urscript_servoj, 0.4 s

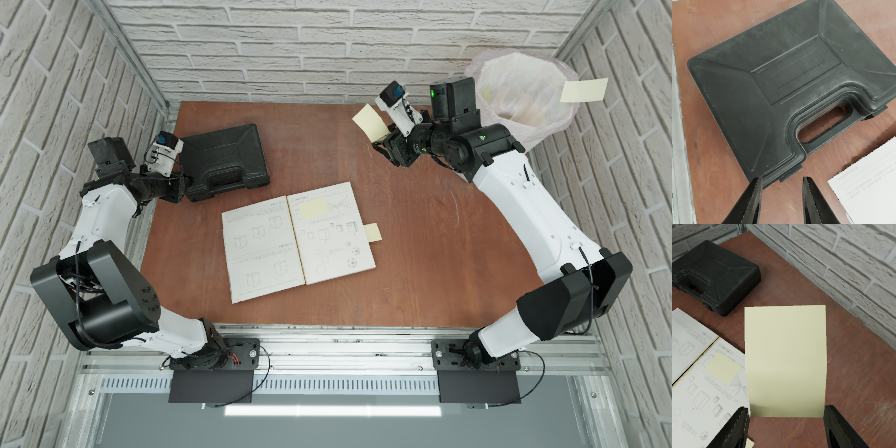R joints 22 99 95 -39 -19 -20, 426 -78 272, 52 56 -64, 75 -66 4, 50. L joints 25 96 67 -31 26 36, 400 405 131, 60 -21 -77, -32 -95 1, 30. Camera -12 37 844, 38 -1 -92, 0 -100 2
servoj([0.3876, 1.7197, 1.6568, -0.6824, -0.3307, -0.3480]) # right
rq_move(113) # right
servoj([0.4325, 1.6730, 1.1711, -0.5363, 0.4476, 0.6218]) # left
rq_move(169) # left

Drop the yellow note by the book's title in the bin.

servoj([0.2596, 1.6791, 1.7064, -0.7553, -0.2541, -0.2631]) # right
rq_move(129) # right
rq_move(170) # left
